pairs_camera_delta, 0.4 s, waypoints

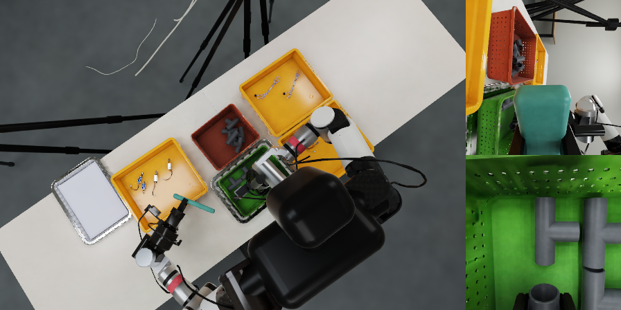R 88 140 1194, -16 31 94, -62 -77 14, 23. L -193 187 1059, 34 -90 27, 7 -27 -96, 28. Camera 1271, 0 -11 -99

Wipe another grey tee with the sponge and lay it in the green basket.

R: position x=+1 y=+7 z=+44 rotation rx=-0.3 ry=+0.1 rz=-0.1 grip=-6 | L: rotation rx=+0.0 ry=+0.0 rz=+0.1 grip=-28
